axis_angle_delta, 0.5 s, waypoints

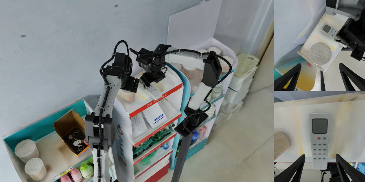R 252 -231 182, 20 -2 -98, -11 -99 0, 76. L 276 -78 261, 28 -48 -83, -86 -50 0, 93. Camera -357 443 1097, 50 -47 -73, -69 -73 0

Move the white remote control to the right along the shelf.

right position: 1.1 0.0 -2.7; rotation: 0.35 -0.93 0.07 0.9; gripper: 7.6
left position: 0.0 0.0 0.0; rotation: -0.70 -0.13 -0.70 0.1; gripper: 9.4
